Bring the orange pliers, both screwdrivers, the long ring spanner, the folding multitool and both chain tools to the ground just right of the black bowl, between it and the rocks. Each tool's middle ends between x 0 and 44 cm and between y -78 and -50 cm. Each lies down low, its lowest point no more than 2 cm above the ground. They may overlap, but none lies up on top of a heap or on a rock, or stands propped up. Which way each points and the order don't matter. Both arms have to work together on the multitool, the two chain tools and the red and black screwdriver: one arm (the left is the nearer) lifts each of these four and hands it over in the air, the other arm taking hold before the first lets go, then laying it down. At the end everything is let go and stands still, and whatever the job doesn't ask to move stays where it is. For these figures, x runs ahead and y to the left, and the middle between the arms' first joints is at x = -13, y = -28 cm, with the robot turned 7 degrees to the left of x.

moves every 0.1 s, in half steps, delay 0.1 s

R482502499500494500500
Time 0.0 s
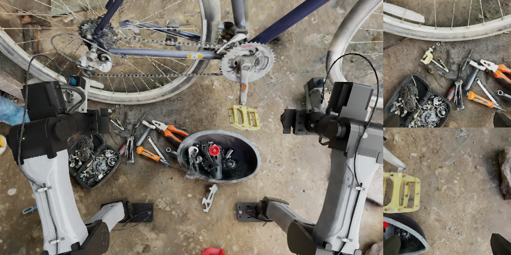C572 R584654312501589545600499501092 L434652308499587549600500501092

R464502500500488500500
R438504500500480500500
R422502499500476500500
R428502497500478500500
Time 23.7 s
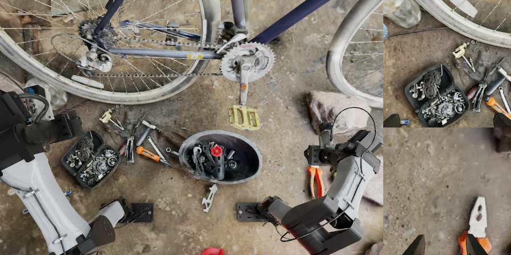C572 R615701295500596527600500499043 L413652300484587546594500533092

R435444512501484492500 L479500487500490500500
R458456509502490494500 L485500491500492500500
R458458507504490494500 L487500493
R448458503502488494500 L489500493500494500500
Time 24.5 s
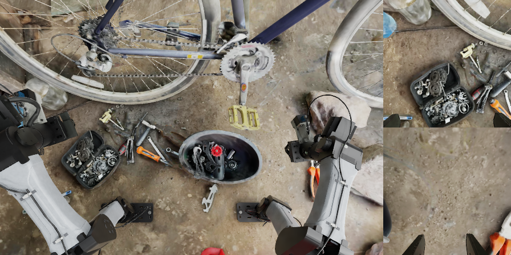C572 R594692296495597525599500517043 L410652298481587545592500538092

R430456503502482498500
R456462505506490496500
R454462505506490498500
R444462502504488498500
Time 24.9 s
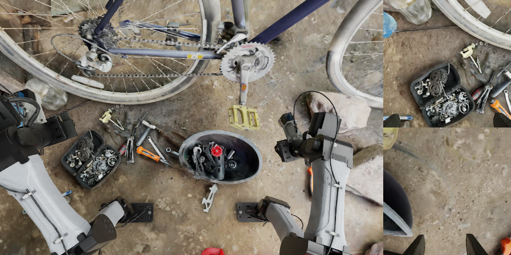C572 R583689296492597523596501527043 L410652298481587545592500538092

R428456505504482500500
R454464505506490498500
R452472507502492498500
R442480508496488498500
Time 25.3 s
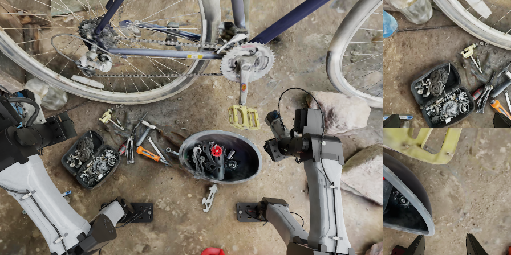C572 R572685296489597522593503537043 L409652298481587545592500539092

R427482511494484500500
R425482511494486500500
R424478507498486500500
R422474507500486500500
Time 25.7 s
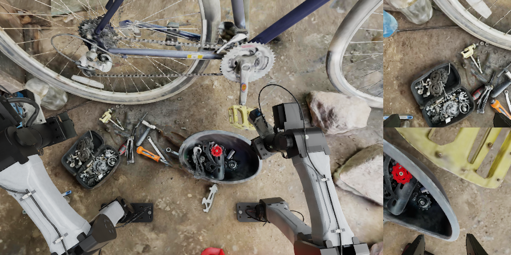C572 R558683297485597516587506549043 L409652298481587545592500539092

R450478507502494498500
R451482509504494498500
R441482510506492500500
R425478513508486501500
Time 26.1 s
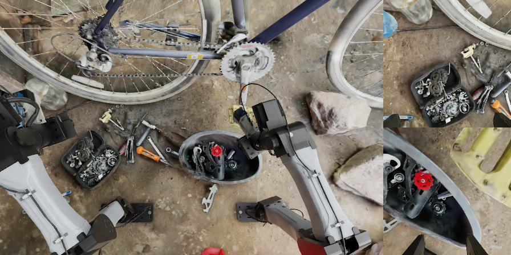C572 R547681296483597515583506556043 L409652298481587545592500539092

R441480514508492501500
R441484510506492500500
R432486504506490500500
R418486501506486500500
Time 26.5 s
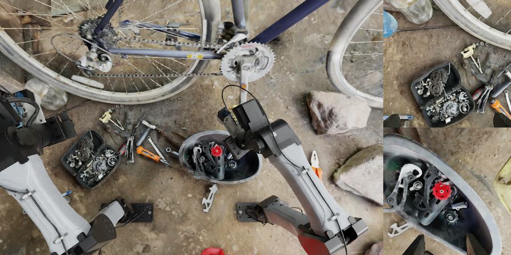C572 R535680296480597515577506563043 L409652298481587545592500539092

R442488504506492500500
R442488504506492500500
R434488504508492499500
R418490501508486501500
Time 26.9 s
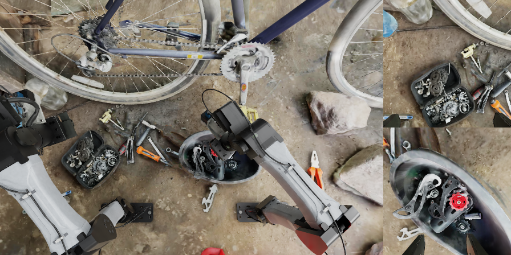C572 R524680294478597513572507569043 L409652298481587545592500539092

R442492504506492500500
R442494504506492500500
R432494504508490499500
R416496502508486499500
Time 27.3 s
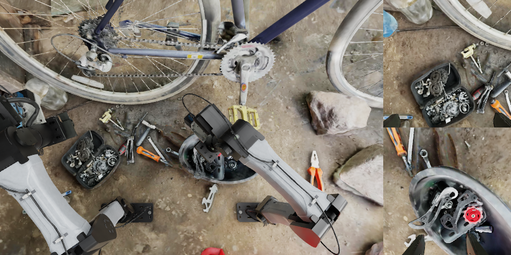C572 R513680293477596512566507575043 L409652298481587545592500539092

R440498504508492499500
R440500508508492499500
R432500508508492499500
R414504508510488499500
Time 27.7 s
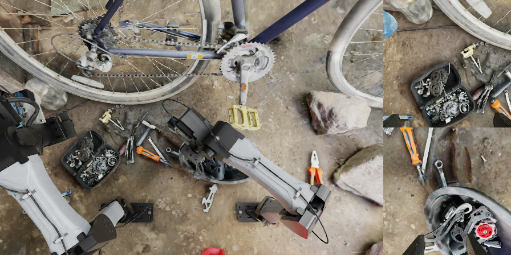C572 R502681292476596512561506579043 L409652298481587545592500539092

R438504506508492499500
R440506508508492499500
R433506510510490499500
R416512510510486501500
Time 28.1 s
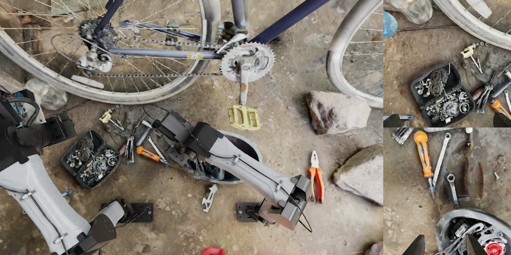C572 R491684291475596512556504583043 L409652298481587545592500539092

R440514508508490499500
R443518510508488497500
R435518512512484499500
R418526509512478499500
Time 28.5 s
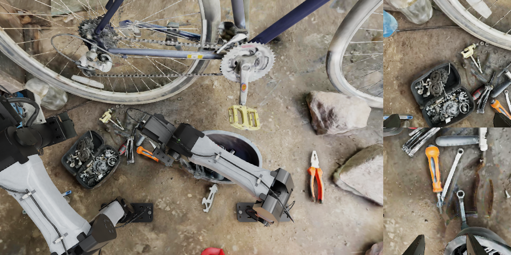C572 R480688292474596512551504586043 L409652298481587545592500539092

R442522506510482497500
R444528508510484497500
R441528512512486499500
R435534512512484499500
